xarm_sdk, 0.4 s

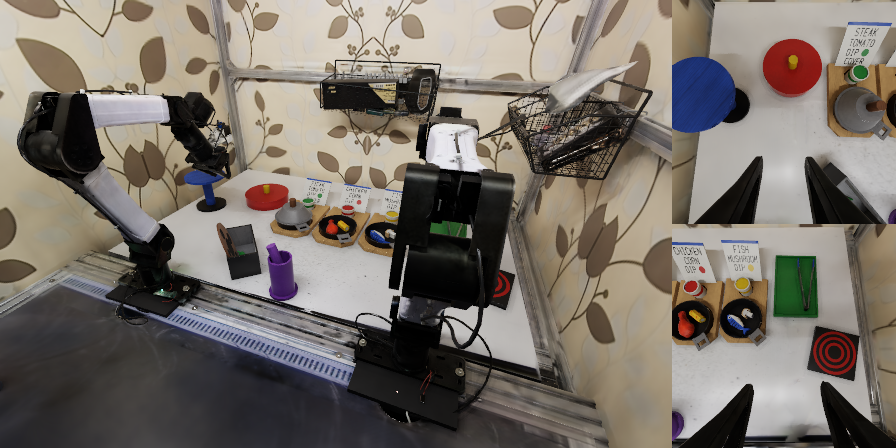R 251 -297 201, 56 0 -83, 0 -100 0, 68. L 304 319 184, 53 1 -85, 0 -100 -1, 46. Camera -390 -300 533, 80 29 -52, 34 -94 0
right.set_servo_cartesian([250.8, -296.8, 201.0, 179.9, -34.3, -0.2])
right.set_gripper_position(623)
left.set_servo_cartesian([303.6, 319.5, 184.2, -179.2, -31.7, -0.3])
left.set_gripper_position(418)

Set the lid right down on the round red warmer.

right.set_servo_cartesian([250.6, -296.7, 200.8, 179.9, -34.3, -0.2])
right.set_gripper_position(625)
left.set_servo_cartesian([255.6, 321.7, 199.6, -179.8, -35.1, -0.8])
left.set_gripper_position(422)
